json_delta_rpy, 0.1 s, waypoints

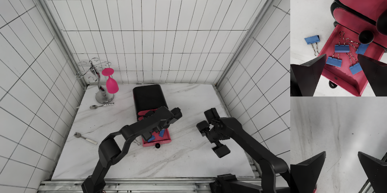R 219 -295 86, 8 -11 -99, -92 -39 -3, 69. L 295 20 105, 31 26 -91, 64 -77 -1, 67. Camera -41 58 802, 64 0 -77, 0 -100 0

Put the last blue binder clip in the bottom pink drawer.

{"right": {"position": {"x": -0.1, "y": -0.6, "z": -0.7}, "rotation": {"roll": -0.3, "pitch": -0.1, "yaw": 0.1}, "grip": 0.79}, "left": {"position": {"x": -1.0, "y": 2.9, "z": 9.8}, "rotation": {"roll": 0.0, "pitch": 0.0, "yaw": -0.7}}}
